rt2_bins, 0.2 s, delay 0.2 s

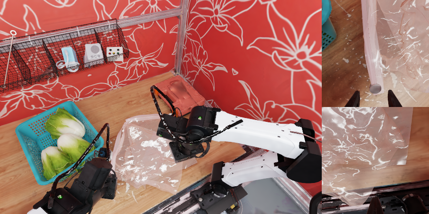R 132 -209 152, 17 -3 -98, -15 -99 1, 0. L 194 57 114, 50 -33 -80, -57 -82 -1, 37. Camera -88 2 742, 59 -32 -75, -47 -88 1

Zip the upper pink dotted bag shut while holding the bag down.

0 128 128 128 128 128 128 255 130 127 124 128 128 128 158
